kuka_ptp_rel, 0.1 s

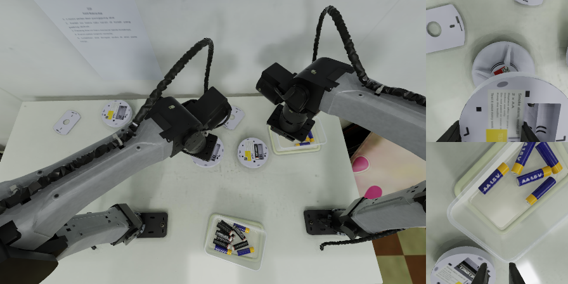R joints 39 101 81 -76 9 76, 248 -143 108, 2 -18 -98, -60 -79 13, 20. L joints -46 85 65 -60 -4 -24, 210 108 110, 17 -7 -98, -36 -93 1, 54. Camera 43 73 624, 33 -1 -94, -2 -100 0

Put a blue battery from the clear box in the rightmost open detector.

R: PTP_REL {A1 -1.23, A2 0.15, A3 0.06, A4 -0.57, A5 -0.23, A6 2.70}
R: GRIP(20.6)
L: PTP_REL {A1 -3.22, A2 0.47, A3 0.46, A4 -0.56, A5 -0.65, A6 -4.19}
L: GRIP(47.3)
